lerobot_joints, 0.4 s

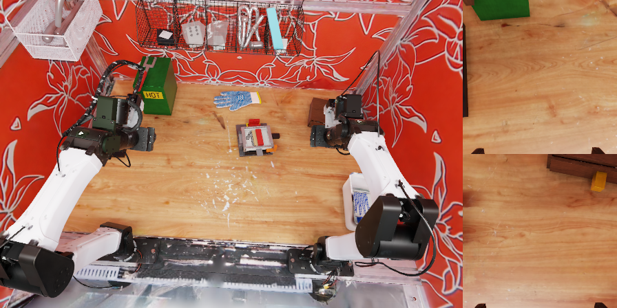R joints -1 84 68 -45 0 -1, 365 -307 168, 49 0 -87, 1 -100 1, 69. L joints -8 63 61 -49 -1 -2, 299 267 219, 62 -6 -79, -9 -100 0, 68. Camera -118 -13 857, 50 1 -86, 6 -100 2
{"right_j1.pos": -0.9, "right_j2.pos": 84.3, "right_j3.pos": 68.3, "right_j4.pos": -44.6, "right_j5.pos": 0.0, "right_j6.pos": -0.9, "right_grip.pos": 75, "left_j1.pos": -8.1, "left_j2.pos": 63.5, "left_j3.pos": 60.7, "left_j4.pos": -48.7, "left_j5.pos": -1.2, "left_j6.pos": -2.4, "left_grip.pos": 75}

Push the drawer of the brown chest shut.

{"done": true}
